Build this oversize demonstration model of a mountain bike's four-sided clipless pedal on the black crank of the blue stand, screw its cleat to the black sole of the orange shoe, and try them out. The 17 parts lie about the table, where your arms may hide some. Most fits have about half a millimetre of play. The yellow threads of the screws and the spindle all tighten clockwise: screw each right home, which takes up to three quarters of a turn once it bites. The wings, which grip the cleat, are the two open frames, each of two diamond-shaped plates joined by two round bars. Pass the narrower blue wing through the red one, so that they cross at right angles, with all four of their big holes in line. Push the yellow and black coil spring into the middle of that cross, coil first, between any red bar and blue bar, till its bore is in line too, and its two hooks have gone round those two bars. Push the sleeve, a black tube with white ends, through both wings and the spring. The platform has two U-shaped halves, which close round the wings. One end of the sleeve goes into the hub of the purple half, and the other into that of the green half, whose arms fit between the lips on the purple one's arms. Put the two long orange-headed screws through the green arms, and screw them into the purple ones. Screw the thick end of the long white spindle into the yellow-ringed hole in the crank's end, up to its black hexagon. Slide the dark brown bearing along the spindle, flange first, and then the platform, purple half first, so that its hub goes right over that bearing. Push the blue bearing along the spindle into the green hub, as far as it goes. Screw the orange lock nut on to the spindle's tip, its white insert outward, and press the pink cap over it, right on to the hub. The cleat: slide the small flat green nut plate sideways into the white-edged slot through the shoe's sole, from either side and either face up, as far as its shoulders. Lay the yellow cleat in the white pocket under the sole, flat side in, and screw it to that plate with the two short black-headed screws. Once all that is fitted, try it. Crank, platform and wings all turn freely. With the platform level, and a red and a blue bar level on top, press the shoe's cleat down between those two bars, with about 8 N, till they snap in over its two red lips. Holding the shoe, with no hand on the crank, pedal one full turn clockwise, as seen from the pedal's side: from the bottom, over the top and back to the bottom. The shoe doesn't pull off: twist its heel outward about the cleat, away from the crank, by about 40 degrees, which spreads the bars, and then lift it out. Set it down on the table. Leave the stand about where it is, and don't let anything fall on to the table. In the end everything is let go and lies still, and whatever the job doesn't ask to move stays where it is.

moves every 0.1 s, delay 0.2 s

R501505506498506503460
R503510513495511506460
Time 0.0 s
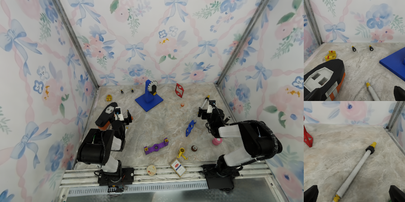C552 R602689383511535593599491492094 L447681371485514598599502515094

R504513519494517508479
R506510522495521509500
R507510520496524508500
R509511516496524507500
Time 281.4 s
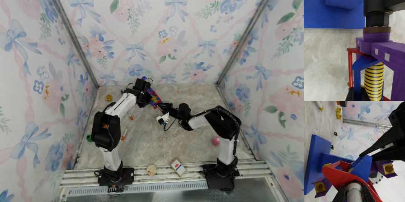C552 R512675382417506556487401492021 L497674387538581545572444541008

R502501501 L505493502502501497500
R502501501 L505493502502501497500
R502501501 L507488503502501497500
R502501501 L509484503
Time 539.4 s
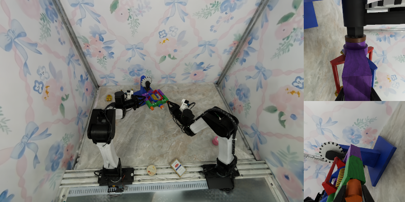C552 R530679389450499587522597513020 L489673393585517551515402508028

hold
hold
R499500501501500499524
R500500501501500499524
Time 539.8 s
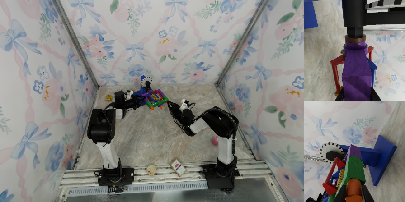C552 R530678389450499587519597512020 L489673393585517551515402508028

R500500501501500498515
hold
hold
hold
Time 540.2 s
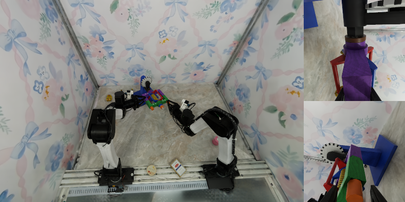C552 R530678389450499587518598511043 L489673393585517551515402508028

R501501494
R504502487
R512504482499501497500
R521504479498503496500
R528502488495505492522
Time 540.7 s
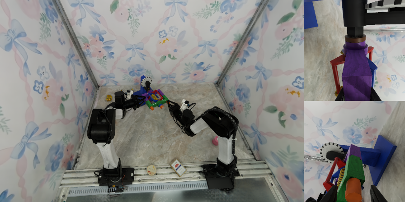C552 R531679388450500587520597511043 L489673393585517551515402508028

R533503497492508488522
R538510505488510483512
R542522507483511480500
R544533503479510478500
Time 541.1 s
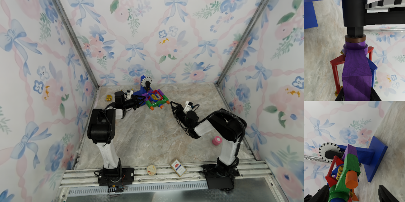C552 R537678385453505588526596508065 L489673393585517551515402508028

R545536500477509477500
R546533494476509478500
R546529491477508478500
R547525484476508479500
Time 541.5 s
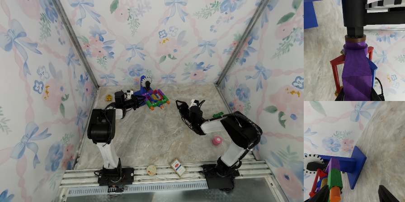C552 R549682387464525590543590492065 L489673393585517551515402508028

R549525480476507479500
R537522481481506484500
R536521477481505485500
R537520473480505485500
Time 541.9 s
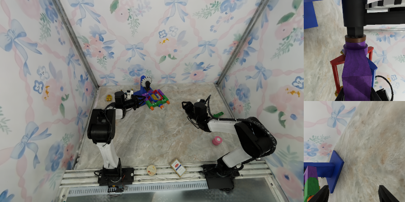C552 R562685385476545586556579474065 L489673393585517551515402508028

R535514476483505487500
R536509473483505488500
R536511468481504487500
R535511468482504488500
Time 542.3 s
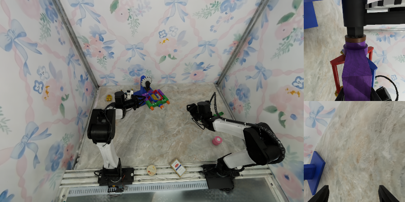C552 R572688380485559579564567462065 L489673393585517551515402508028

R535509463482504488500
R534510459481504488500
R534509458481504489500
R534507456480504489500
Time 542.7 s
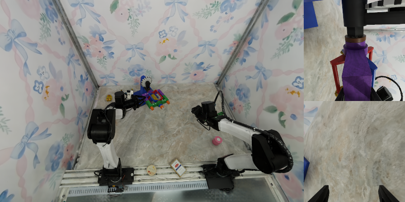C552 R581689373493570571568555452065 L489673393585517551515402508028

R533506453479504489500
R532506450479503489500
R531505446479503490500
R530505444479503491500
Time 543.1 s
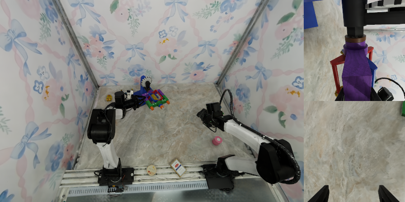C552 R589689363501580560571542443065 L489673393585517551515402508028

R529504443479503491500
R526502442479502492500
R524502441478502492500
R522501443479502493500
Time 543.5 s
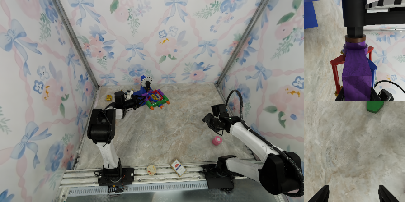C552 R597688351508588548572528436065 L489673393585517551515402508028

R517502454483501494500
R515502458484501494500
R513501461486501495500
R512500464487501495500
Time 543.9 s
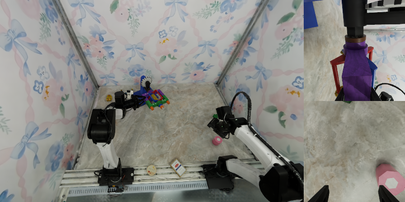C552 R602687339512593536572517433065 L489673393585517551515402508028

R511499467489502495500
R510499471490502496500
R510499474490502496500
R510499476491502496500
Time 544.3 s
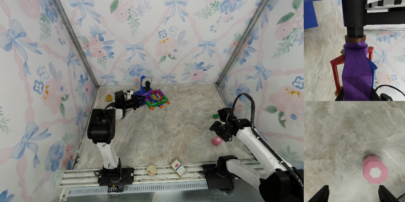C552 R604687332514595529573510432065 L489673393585517551515402508028

R509499477491501496500
R508499477492501496500
R508499477492502496500
R508499481493502497500
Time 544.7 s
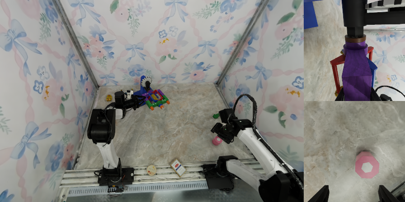C552 R605687329515596525573506432065 L489673393585517551515402508028

R507499483494502497500
R507499486495502497500
R505499487495501497500
R505499488495501497500
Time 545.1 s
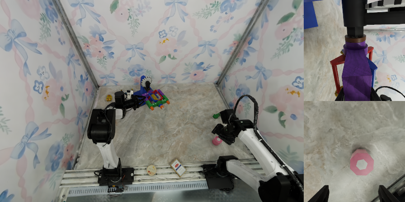C552 R606687327515596522572505431065 L489673393585517551515402508028

R505499488495501497500
R505500490496501497500
R504500492497501498500
R502500495
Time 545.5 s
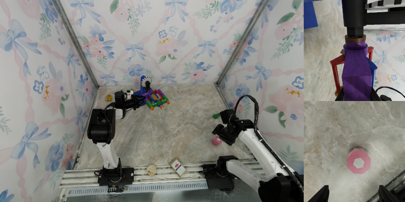C552 R606686325517596520572502431065 L489673393585517551515402508028

R501500498
hold
hold
hold
